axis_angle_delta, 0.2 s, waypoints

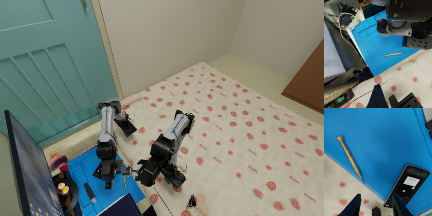R 260 59 95, 9 -5 -99, 74 -67 10, 47. L 203 232 247, 50 -32 -80, -56 -83 -1, 0. Camera 283 483 997, -46 -49 -74, -73 68 0

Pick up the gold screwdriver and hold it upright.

right position: -1.0 2.2 -1.6; rotation: -0.35 0.57 0.74 9.9; gripper: 4.7
left position: -0.3 -0.4 0.1; rotation: -0.95 0.02 -0.31 1.6
